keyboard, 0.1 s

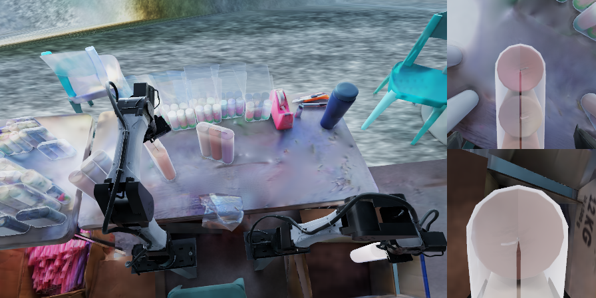R 575 965 154, 30 95 2, 12 -1 -99, 48. L -277 711 482, -20 95 26, 80 1 60, 92. Camera 941, -2 85 52, 100 3 0

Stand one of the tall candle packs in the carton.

R> a2 f14 x44
